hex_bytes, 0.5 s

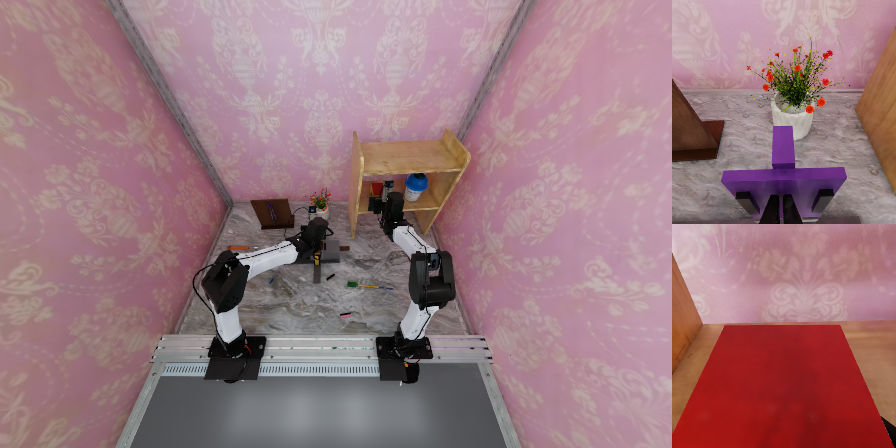R 208 647 665, -5 28 96, 100 0 5, 92. L -92 712 564, -4 42 90, 100 2 4, 4. Camera 898, 0 79 62, 100 0 0

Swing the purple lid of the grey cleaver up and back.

7FC80080080080080000083F80286280181D7EDF6D
